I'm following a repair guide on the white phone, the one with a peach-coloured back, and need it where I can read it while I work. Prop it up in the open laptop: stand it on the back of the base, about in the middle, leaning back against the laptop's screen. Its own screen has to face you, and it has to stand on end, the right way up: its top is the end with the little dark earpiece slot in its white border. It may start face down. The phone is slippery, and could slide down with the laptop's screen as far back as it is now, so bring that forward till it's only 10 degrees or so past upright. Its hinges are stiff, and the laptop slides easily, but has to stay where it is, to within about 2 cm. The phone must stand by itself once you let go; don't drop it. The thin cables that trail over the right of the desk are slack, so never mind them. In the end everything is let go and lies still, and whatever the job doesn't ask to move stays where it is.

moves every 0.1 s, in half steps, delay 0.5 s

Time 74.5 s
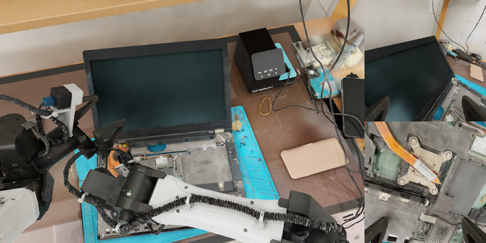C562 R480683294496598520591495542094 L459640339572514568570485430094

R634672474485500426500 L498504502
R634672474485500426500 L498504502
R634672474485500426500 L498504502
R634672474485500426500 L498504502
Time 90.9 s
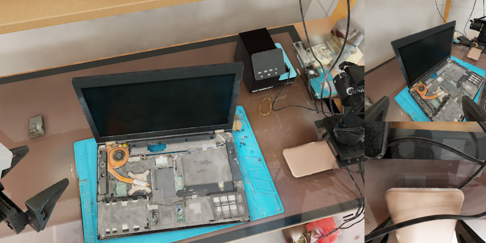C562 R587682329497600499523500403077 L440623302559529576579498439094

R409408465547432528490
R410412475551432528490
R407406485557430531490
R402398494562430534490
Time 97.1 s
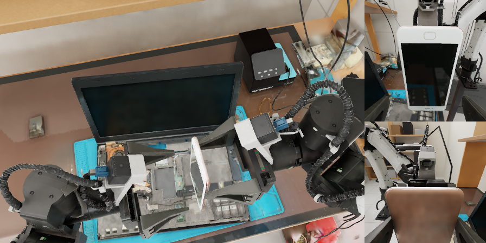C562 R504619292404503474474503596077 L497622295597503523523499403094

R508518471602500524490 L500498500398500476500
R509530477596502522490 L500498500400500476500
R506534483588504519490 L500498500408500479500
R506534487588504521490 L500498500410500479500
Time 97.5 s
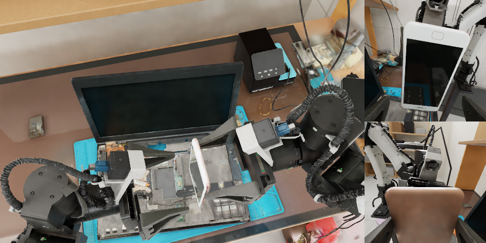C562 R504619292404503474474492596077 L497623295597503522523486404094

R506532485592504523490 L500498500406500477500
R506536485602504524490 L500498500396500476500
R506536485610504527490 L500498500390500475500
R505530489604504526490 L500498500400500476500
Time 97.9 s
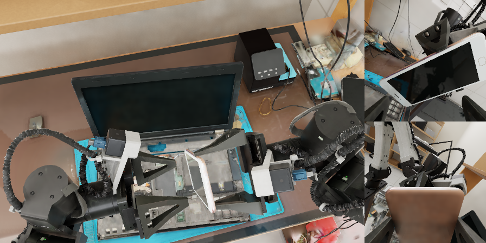C562 R505619289404504474476443579077 L497625296598502522518439423094

R505526491594504525490 L500498500408500479500
R505520495570504520490 L500498500433500484500
R504518497551504514490 L500498500453500488500
R502514496531504510490 L500498500473500493500
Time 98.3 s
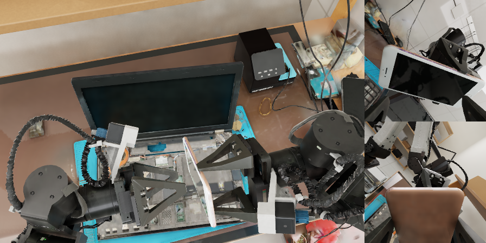C562 R505622288403506475483413546077 L497627295598501522510409460094

R502514498517504506490 L500498500484500496500
R502516496510502503490 L500498500494500497500
R504516498
R504518498
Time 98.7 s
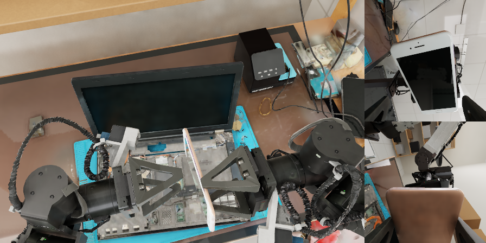C562 R505622287403505477492401510077 L497628294598500522501400495094

R502514498
R500508500
hold
hold
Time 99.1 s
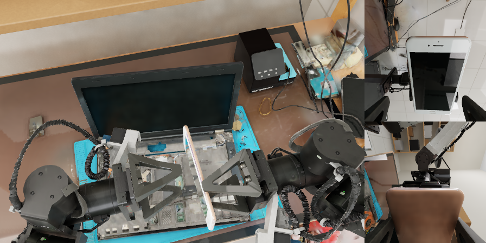C562 R505622287403505478495400503077 L498629294598500522500400502094

hold
R500504500
R500504500
R500504500
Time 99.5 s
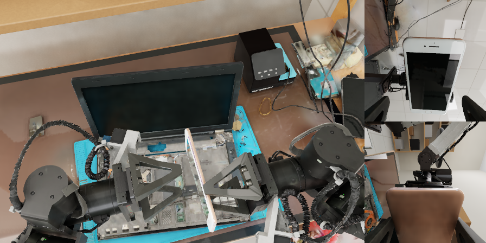C562 R506624287402504479495400502077 L498629294598500522499400503094

R500504500
R500504500
L503498494502498500500
L508492487504496498500
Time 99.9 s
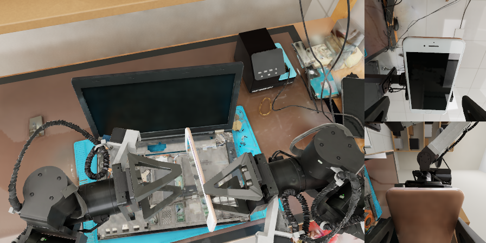C562 R505623287402504479496400501077 L498628294598499522499400501094

L514490486506496499500
L516480488508494497500
L516480500508494497500
L515484506506494499500
L509488509504494498500
L503490510502494498500
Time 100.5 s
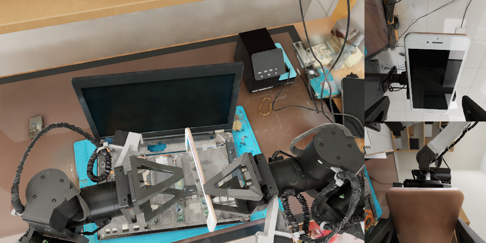C562 R506623287402504479496400501077 L499629292598500521499400502094

L499490510502494498500
L497490510
L499492508
L499492508
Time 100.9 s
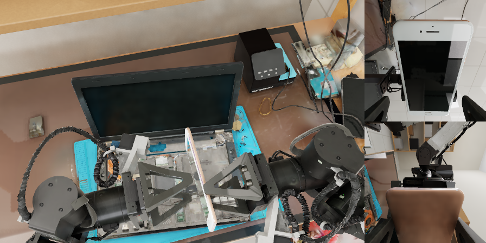C562 R506623287402504479495400501077 L502628290598499521499400500094

L499492506
L500492504
L500494504
L500494502
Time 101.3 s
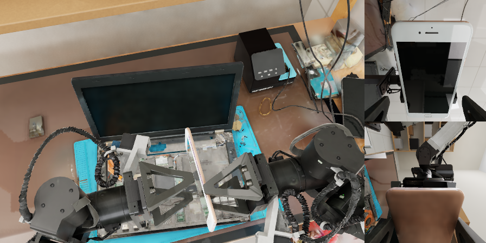C562 R506623287402504479495400501077 L502627291597498522498400499094

L500494502
L500494502
L500494502
L500494502
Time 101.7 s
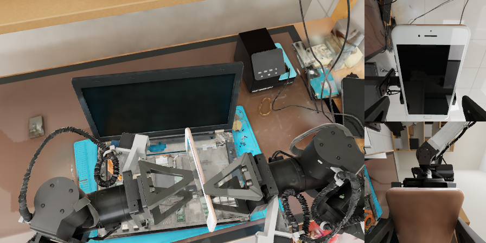C562 R506624287402504479495400502077 L502627292597498524498400500094

L500494502
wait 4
L506500503
L511500505
L511502505
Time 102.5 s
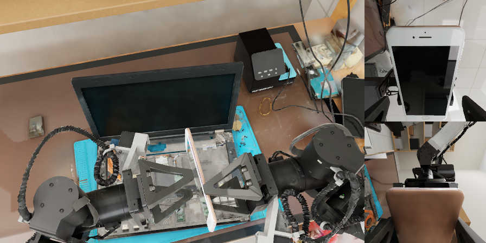C562 R506624287402504479495400502077 L502626292597498524498400498094

L513506508
L515508508
L513508508
L515506508
L517508508
L515508508
L509508507
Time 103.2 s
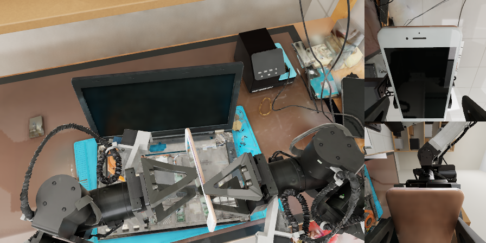C562 R506624287402504479495400502077 L503625292597497523498400498094

L503508506
L503508504
L503508504
L503508504
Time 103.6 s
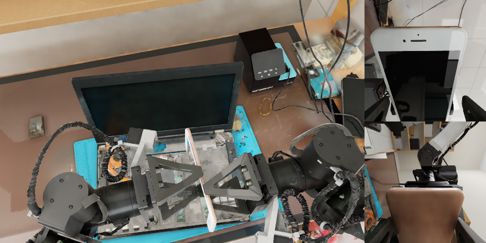C562 R506624287402504479495400502077 L506625293597497523498400498094

L502506502
hold
hold
hold
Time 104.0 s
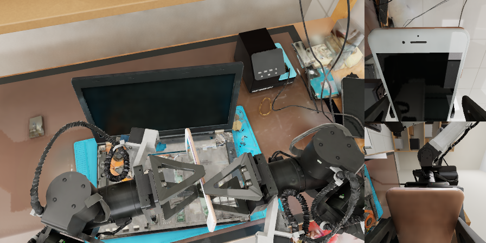C562 R505624287402504479495400502077 L506626293597497523498400498094

L500500500502498500460
L500502500502498500460
L500500500502500500460
L500500500502500500460
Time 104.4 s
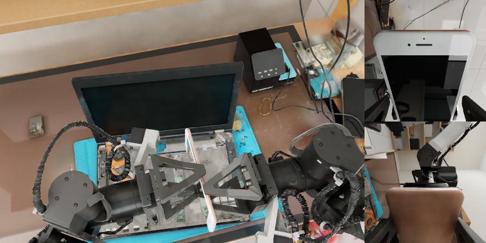C562 R505624287402504479495400502077 L506626294597498524498400499094

L500500500502500500460
hold
hold
hold
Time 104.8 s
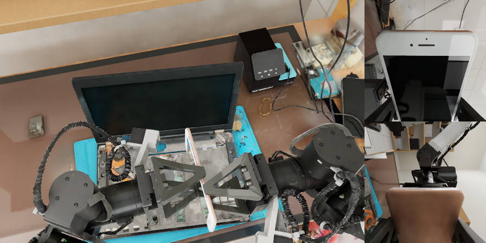C562 R505624287402504479495400502077 L506627294597498524498400499077

hold
R500502500498500500518
R500502500498500500518
R500500500498500500516
hold
L498496498
L500496498
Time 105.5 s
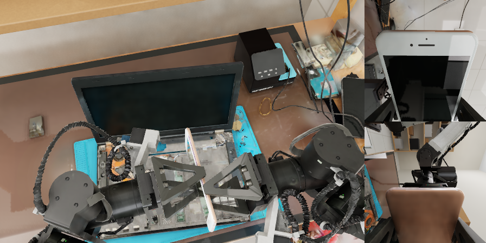C562 R505624287402504479495400502078 L506627294597498524498400499077

R520502504 L500496498
R539500509 L500496498
R567498516490504499500 L482498500505494505490
R588488525482508500500 L464502502509486509490
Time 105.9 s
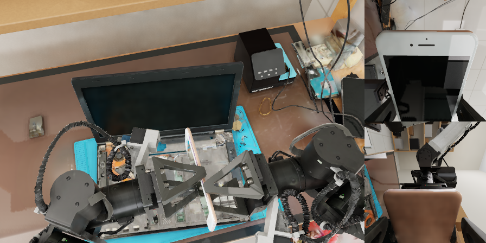C562 R506624287402504479495400502093 L507627294597498524499400499077

R592476525462514501500 L460506517519470522490
R584474524443520501500 L460514531528454534490
R576474525430524500500 L468528547531442544490
R571472529421526501500 L469538559530436550490
R571472533417528500500 L470540563532434554490
R570482535412530498500 L466532566533434558490
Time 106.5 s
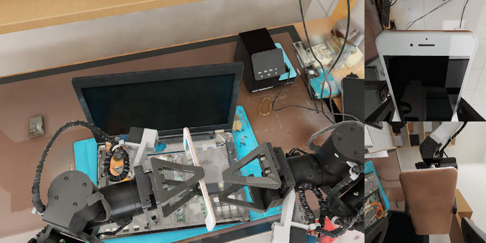C562 R517626293401504486494401512093 L504625294596499528501400492077

R570490537406530497500 L462520566537434563490
R568498538402532496500 L460508568539436565490
R568498540400532496500 L457504569536438569490
R568490540402532496500 L455508573532440572490
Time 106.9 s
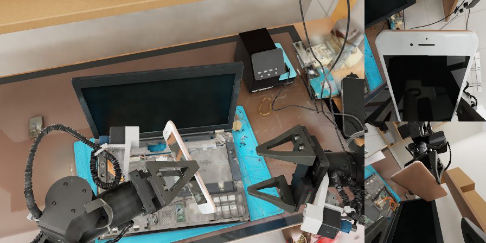C562 R529623298400501501499411545093 L500629301584511553526406479077

R568484538404532497500 L453518571525442576490
R568488534404532497500 L454522565521444579490
R563496526408530497500 L454520561517446581490
R560504521412528498500 L455518559515448580490
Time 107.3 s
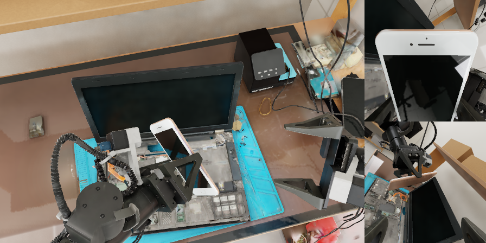C562 R540623304402506517509438578093 L496632308561522576559423475077

R543514511428522497500 L454524563515450576490
R530516502446516500500 L454534563514452572490
R515512492466508500500 L460552568511462558490
R511502493480506500500 L465556572511470542490
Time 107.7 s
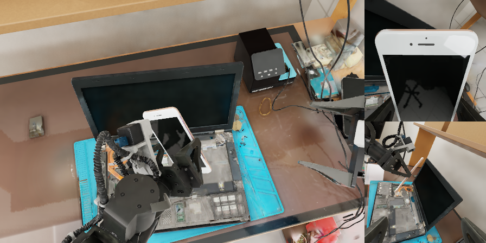C562 R551619311406517530525473593093 L493635317532530590587453485077

R508492497490504499500 L474550567513478524490
R506486499 L478542564515484512490
R506484501 L480526552516488502490
R506484501 L485514543516490498490
